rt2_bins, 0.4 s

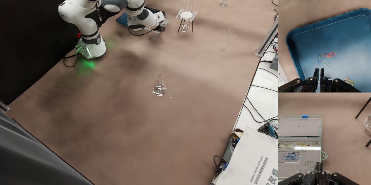R 286 -105 23, -1 65 -76, 100 1 0, 3. L 39 -66 57, 1 1 -100, -93 36 -1, 7. Camera 845 -1142 900, -36 44 -82, 83 55 -7

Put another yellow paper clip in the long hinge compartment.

0 128 128 128 128 128 128 255 138 130 133 127 129 105 235
